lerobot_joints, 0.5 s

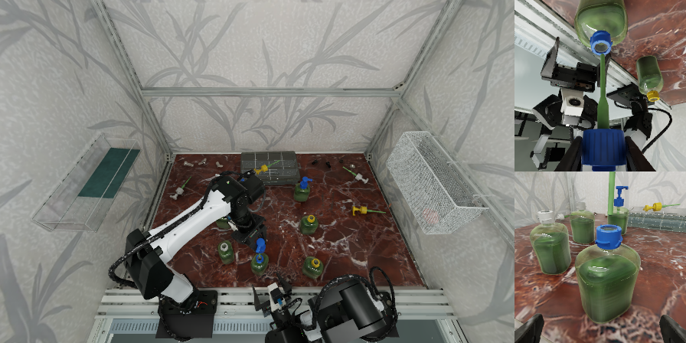R joints 109 122 33 51 83 38, 59 33 54, 90 42 -9, 42 -91 0, 92. L joints -44 87 83 -83 34 -93, 126 55 220, -37 -42 -83, 76 -65 -1, 32. Camera -115 56 886, 64 1 -77, 1 -100 -1
{"right_j1.pos": 108.9, "right_j2.pos": 121.9, "right_j3.pos": 33.3, "right_j4.pos": 51.0, "right_j5.pos": 82.6, "right_j6.pos": 38.0, "right_grip.pos": 99, "left_j1.pos": -43.8, "left_j2.pos": 87.0, "left_j3.pos": 82.5, "left_j4.pos": -83.3, "left_j5.pos": 34.3, "left_j6.pos": -92.9, "left_grip.pos": 34}

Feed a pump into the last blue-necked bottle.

{"right_j1.pos": 108.9, "right_j2.pos": 121.9, "right_j3.pos": 33.3, "right_j4.pos": 51.0, "right_j5.pos": 82.6, "right_j6.pos": 38.0, "right_grip.pos": 99, "left_j1.pos": -44.2, "left_j2.pos": 91.4, "left_j3.pos": 82.5, "left_j4.pos": -82.9, "left_j5.pos": 34.1, "left_j6.pos": -93.3, "left_grip.pos": 0}
